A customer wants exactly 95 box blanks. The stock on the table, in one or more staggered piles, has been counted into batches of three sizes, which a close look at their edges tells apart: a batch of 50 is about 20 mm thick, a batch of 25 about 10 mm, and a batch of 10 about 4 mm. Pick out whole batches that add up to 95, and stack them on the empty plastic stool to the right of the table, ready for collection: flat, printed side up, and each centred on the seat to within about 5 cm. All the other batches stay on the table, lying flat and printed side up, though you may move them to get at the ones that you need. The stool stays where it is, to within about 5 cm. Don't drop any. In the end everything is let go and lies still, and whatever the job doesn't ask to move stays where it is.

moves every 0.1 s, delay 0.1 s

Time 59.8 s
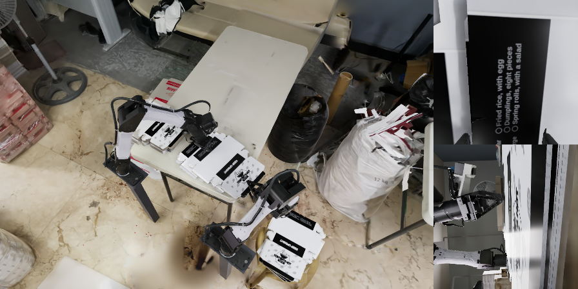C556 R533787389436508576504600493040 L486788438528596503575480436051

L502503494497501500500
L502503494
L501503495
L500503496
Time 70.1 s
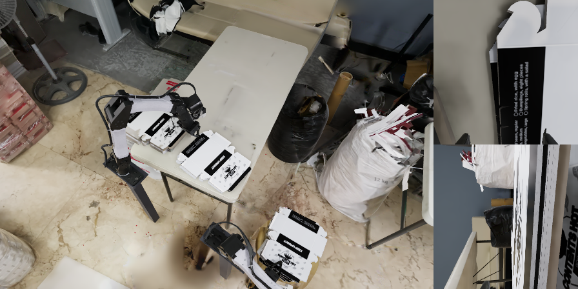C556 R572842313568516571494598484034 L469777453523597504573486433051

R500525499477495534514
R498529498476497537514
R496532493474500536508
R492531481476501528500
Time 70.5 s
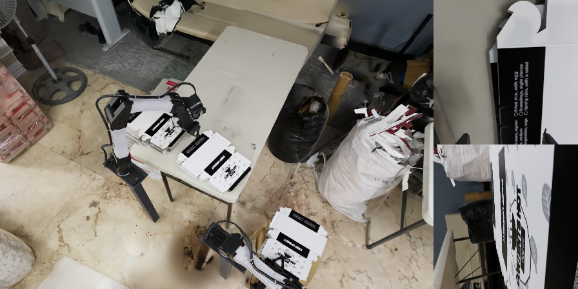C556 R573842317560538570477592469057 L469777453523597504573486433051

R489528469479502521500
R485525460481501515500
R484523454480500510500
R488521454478497505500
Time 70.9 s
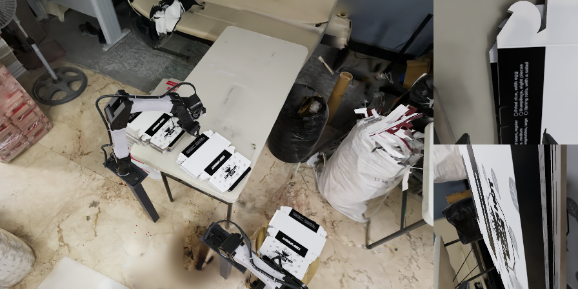C556 R567844316554549569459586470059 L469777453523597504573486433051

R491519456478494503500
R494518465479492503500
R498518470479492503500
R498522474479491505500
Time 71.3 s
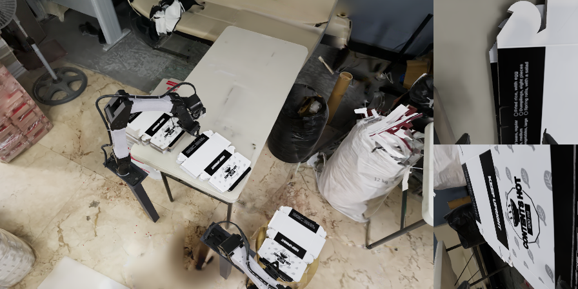C556 R565843310557549566460587470060 L469777453523597504573486433051

R497523476481492507500
R496524476481493508500
R496524476481493509500
R494524480483494510500
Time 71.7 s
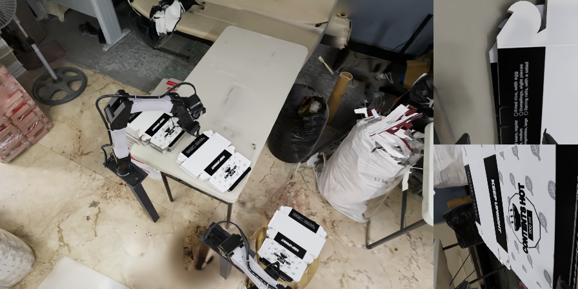C556 R566843309557549565464587466060 L469777453523597504573486433051

R490523485485494511500
R487522491488495511500
R487519494490496511500
R489516494492497510500
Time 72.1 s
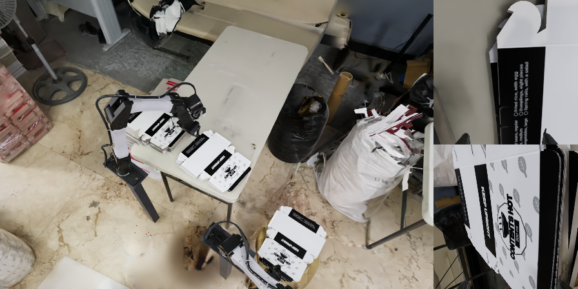C556 R566845306555555563463584459060 L469777453523597504573486433051

R490513496494497508500
R492510497495498507500
R494507497496499505500
R496505499498499504500
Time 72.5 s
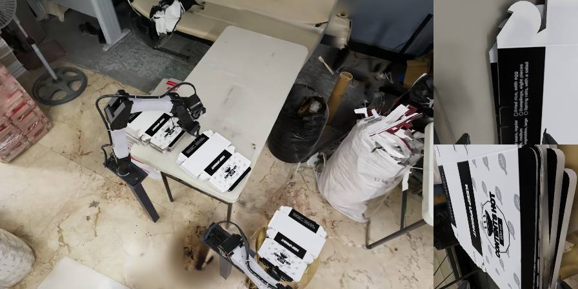C556 R565848304551561561460579454060 L469777453523597504573486433051

R497502501
hold
hold
hold
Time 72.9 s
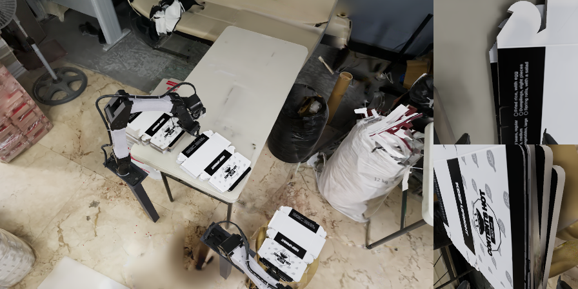C556 R564849304548564560458577452060 L469777453523597504573486433051

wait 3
R499485499501502499500
R499472496501503499500
R499454492500504499500
R497445491501506500500
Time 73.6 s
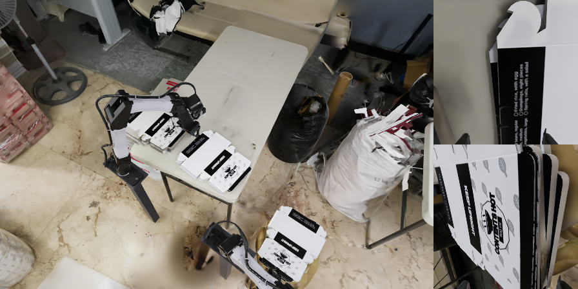C556 R564843302550564559458577452060 L469777453523597504573486433051

R496448492501506500500
R496456494501505499500
R497469496501504500500
R496477499502503500500
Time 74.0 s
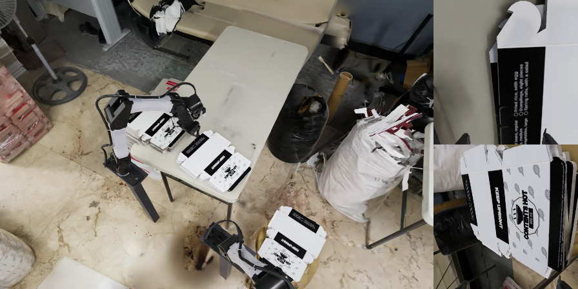C556 R564826299553564556456577454060 L469777453523597504573486433051

R497488502502502500500
R497495503
R497499505503501501500
R497499504503501500500
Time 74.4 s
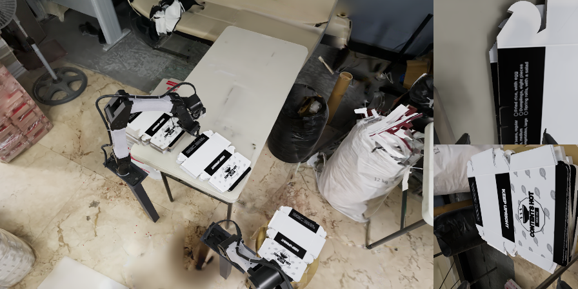C556 R564821298554564554455577454060 L469777453523597504573486433051

R497499504
R497499504
R498499504
R499500503
R499500503
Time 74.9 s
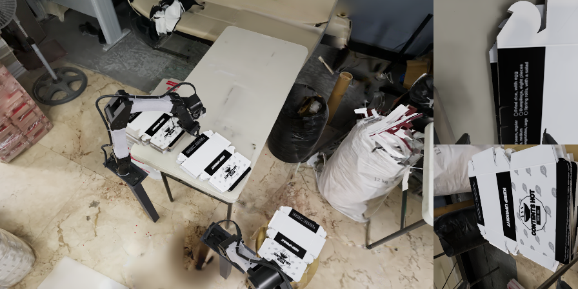C556 R563821298554564555455577456060 L469777453523597504573486433051

R499501502
R499501502
hold
hold
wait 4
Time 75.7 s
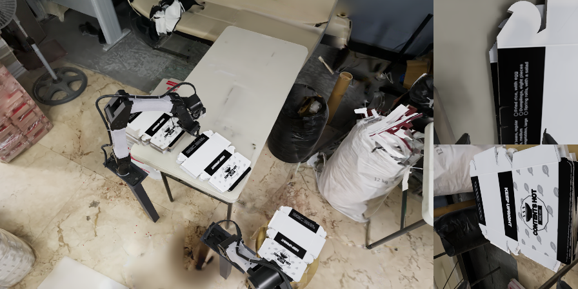C556 R563821299555563555455578456060 L469777453523597504573486433051

hold
hold
hold
hold
hold
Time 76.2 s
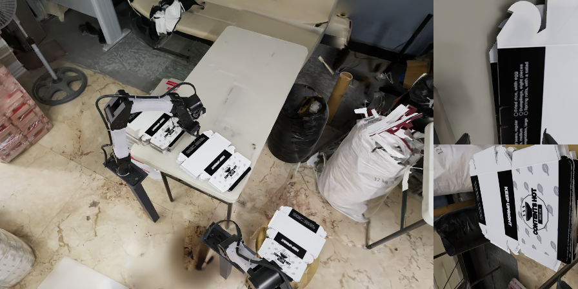C556 R563821299555563555455578456060 L469777453523597504573486433051

hold
hold
hold
hold
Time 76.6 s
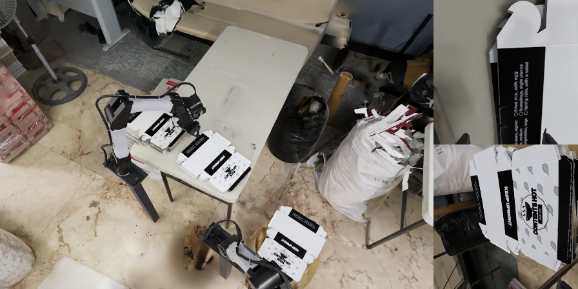C556 R563821299555563555455578456060 L469777453523597504573486433051

hold
hold
hold
hold
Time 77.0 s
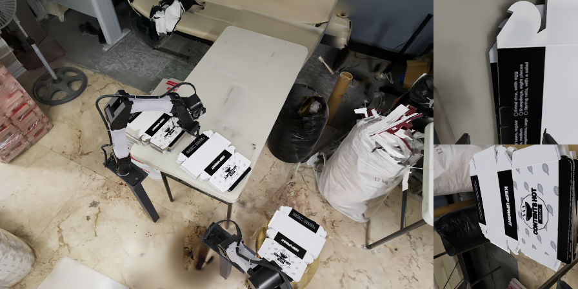C556 R563821299555563555455578456060 L469777453523597504573486433051

done
